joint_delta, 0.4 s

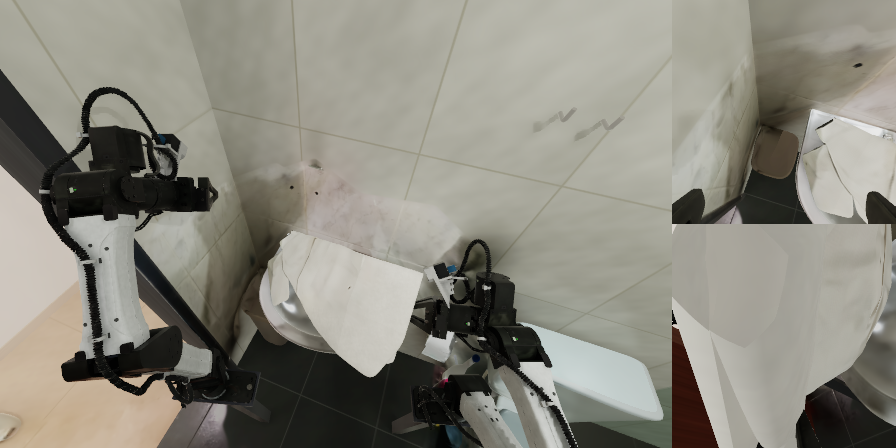R joints 5 38 40 -44 -70 9, 136 -139 260, 17 96 -23, 60 -28 -75, 9. L joints 15 82 121 -85 15 7, 301 345 411, 72 -7 -69, -1 -100 9, 94. Camera -122 4 850, 64 3 -77, 8 -100 2

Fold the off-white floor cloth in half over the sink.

R562525555529462633491
